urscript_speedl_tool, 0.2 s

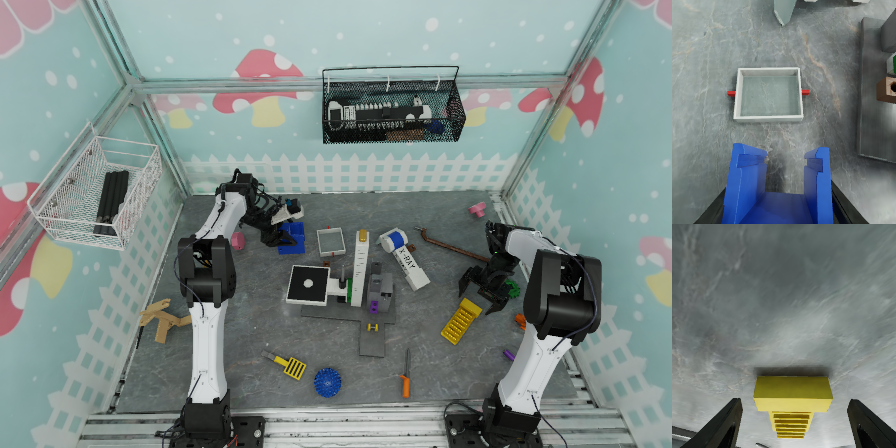R 386 861 429, -17 97 -19, 73 0 -68, 77. L -127 800 617, 70 71 8, 11 0 -99, 61. Camera 892, 0 77 63, 100 0 0

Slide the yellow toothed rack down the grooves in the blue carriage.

speedl(in_tool([0.000, -0.001, 0.025, 0.00, 0.00, 0.00]), a=5) # right
rq_move(48) # right
speedl(in_tool([0.000, 0.000, 0.000, 0.00, 0.00, 0.00]), a=5) # left
rq_move(198) # left
